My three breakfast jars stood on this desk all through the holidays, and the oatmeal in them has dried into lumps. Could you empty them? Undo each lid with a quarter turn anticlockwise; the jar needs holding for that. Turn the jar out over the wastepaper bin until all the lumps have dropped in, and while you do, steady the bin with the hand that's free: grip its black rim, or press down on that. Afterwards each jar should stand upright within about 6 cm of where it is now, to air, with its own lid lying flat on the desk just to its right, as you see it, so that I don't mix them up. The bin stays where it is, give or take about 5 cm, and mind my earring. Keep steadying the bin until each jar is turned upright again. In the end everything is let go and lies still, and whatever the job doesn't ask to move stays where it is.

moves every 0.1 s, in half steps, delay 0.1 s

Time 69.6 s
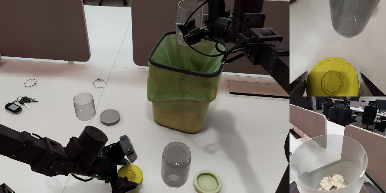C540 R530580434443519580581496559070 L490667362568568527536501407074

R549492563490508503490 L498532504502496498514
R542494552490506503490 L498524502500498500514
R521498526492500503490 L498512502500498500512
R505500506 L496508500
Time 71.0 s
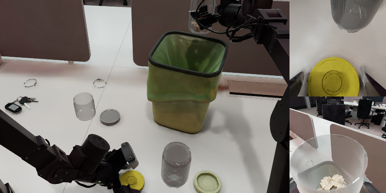C540 R540579447447523581584502555070 L490673362568568528537501407087

L494456499
L490442497
L494426517500492500461
L496422535498486502461
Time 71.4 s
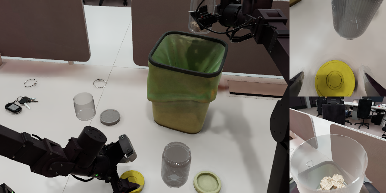C540 R540579447447523581584502555070 L490663362569566529538501407081

L500414556498480502473
L503412566496476500492
L506408576496472500500
L508406580498472500500
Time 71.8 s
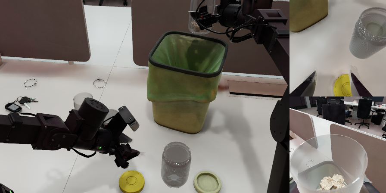C540 R540579447447523581584502555070 L492646374565566537550500413049

L509406584498470500500
L509408586496468500500
L510408589496468500500
L510410589496468500500
